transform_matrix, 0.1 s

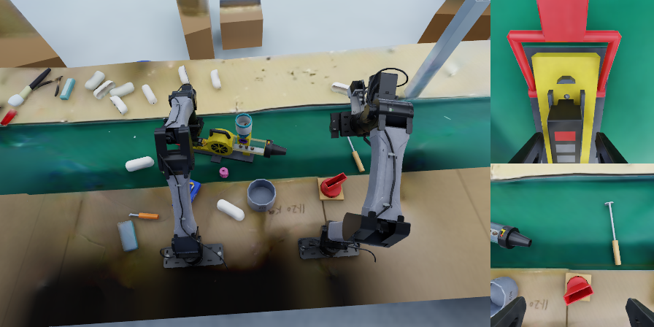R 278 -270 311, 50 1 -86, -1 -100 -1, 92. L 461 233 29, 1 1 -100, 96 -26 1, 47. Camera -193 49 982, 48 -1 -88, -6 -100 -2
right matrix: 0.863 -0.006 0.505 0.278 -0.011 -1.000 0.006 -0.270 0.505 -0.011 -0.863 0.311; gripper: 0.092
left matrix: 0.263 0.965 0.013 0.461 0.965 -0.263 0.009 0.233 0.012 0.010 -1.000 0.029; gripper: 0.047

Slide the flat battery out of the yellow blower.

left matrix: 0.263 0.965 0.007 0.459 0.965 -0.263 0.009 0.233 0.010 0.005 -1.000 0.031; gripper: 0.048
